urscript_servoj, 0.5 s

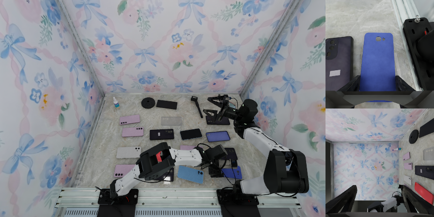R joints -1 84 50 34 -66 91, 374 -156 302, 42 91 0, -1 1 -100, 91. L joints -72 131 93 -14 15 20, 130 -249 37, -7 -65 -76, -99 13 -1, 70. Camera -117 75 885, 63 0 -78, 0 -100 0
servoj([-0.0191, 1.4598, 0.8764, 0.5963, -1.1547, 1.5852]) # right
rq_move(3) # right
servoj([-1.2604, 2.2822, 1.6163, -0.2441, 0.2628, 0.3521]) # left
rq_move(62) # left

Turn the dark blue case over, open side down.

servoj([-0.0191, 1.4598, 0.8766, 0.5963, -1.1547, 1.5823]) # right
rq_move(0) # right
servoj([-1.2542, 2.3172, 1.6097, -0.2348, 0.2673, 0.3680]) # left
rq_move(174) # left
